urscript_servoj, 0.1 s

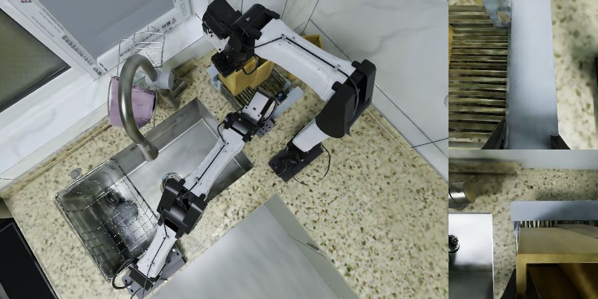R joints 10 91 84 -66 3 8, 345 -259 197, 31 1 -95, 2 -100 0, 7. L joints -72 145 128 -39 9 13, 164 -292 75, 3 -58 -81, -100 -3 -1, 40. Camera 39 -16 822, 16 -12 -98, -61 -79 0
servoj([0.1737, 1.5890, 1.4682, -1.1435, 0.0500, 0.1366]) # right
rq_move(235) # right
servoj([-1.2634, 2.5261, 2.2338, -0.6773, 0.1539, 0.2240]) # left
rq_move(147) # left

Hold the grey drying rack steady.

servoj([0.1756, 1.5576, 1.4043, -1.0867, 0.0585, 0.1266]) # right
rq_move(255) # right
servoj([-1.2668, 2.5132, 2.2183, -0.6920, 0.1500, 0.2119]) # left
rq_move(168) # left
